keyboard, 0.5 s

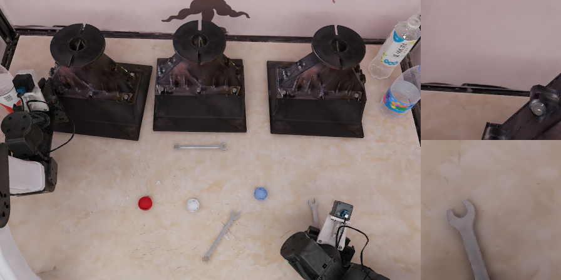R 257 829 182, 20 68 70, 95 3 -31, 38. L -368 745 500, -8 6 100, 100 0 8, 9. Camera 873, 2 90 43, 100 -2 0

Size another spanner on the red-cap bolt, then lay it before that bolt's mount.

R> d9 f28 s3 k3 l3 L> a3 f12 s1 k1 x9
